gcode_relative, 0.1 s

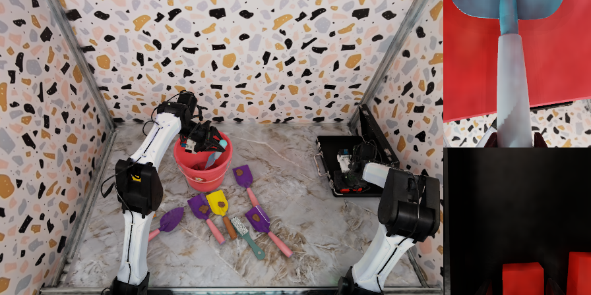R 414 -424 22, 40 -10 -91, 0 -99 11, 43. L 443 57 211, 0 -78 -63, 98 -11 15, 23. Camera -132 58 876, 65 0 -76, 0 -100 0

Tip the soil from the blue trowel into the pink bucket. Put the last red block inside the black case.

T1 G91 G1 X-0.6 Y-0.8 Z0.0 A0.0 B0.0 C0.0 S44.1
T2 G91 G1 X-4.7 Y3.8 Z12.3 A2.4 B-3.3 C-0.5 S13.1
